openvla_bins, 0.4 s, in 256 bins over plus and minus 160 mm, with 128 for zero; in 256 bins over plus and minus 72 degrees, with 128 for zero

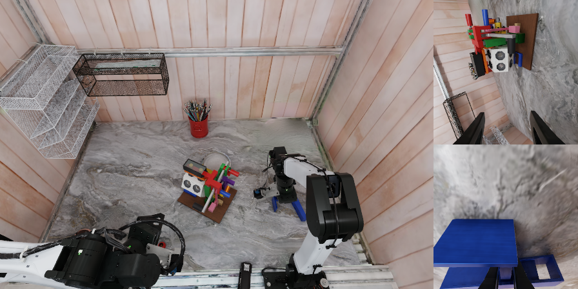R 267 210 904, 22 61 76, -5 -77 64, 13. L -160 221 636, 33 -23 92, -30 90 33, 50. Camera 858, -1 -63 -77

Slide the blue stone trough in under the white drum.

122 119 95 127 130 138 0 141 120 112 137 121 141 116
